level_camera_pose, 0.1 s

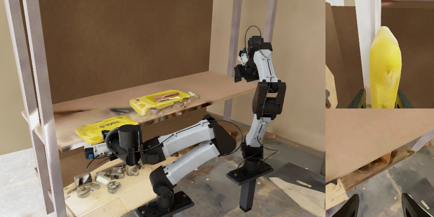R 379 382 1319, -11 72 68, 99 0 16, 59. L -213 492 945, -62 1 78, -2 -100 -1, 39. Camera 932, 0 37 93, 100 0 0
R595595580489572568599500516059 L447623486438501578498400499039

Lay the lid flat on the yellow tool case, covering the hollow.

R595594579490571570599499514060 L446622486437501578498400500000
